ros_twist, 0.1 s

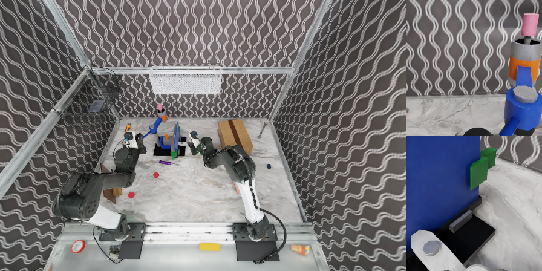R 487 15 60, 71 64 -31, 67 -74 0, 32. L 421 277 202, 100 -2 0, -2 -100 0, 20. Camera -105 -61 883, 62 0 -79, 0 -100 1

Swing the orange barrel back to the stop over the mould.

right_twist: {linear: {x: -0.013, y: -0.078, z: 0.087}, angular: {x: 0.03, y: -0.10, z: -0.14}}
right_gripper: {position: 0.054}
left_twist: {linear: {x: 0.072, y: 0.064, z: 0.013}, angular: {x: 0.00, y: 0.00, z: 0.00}}
left_gripper: {position: 0.014}
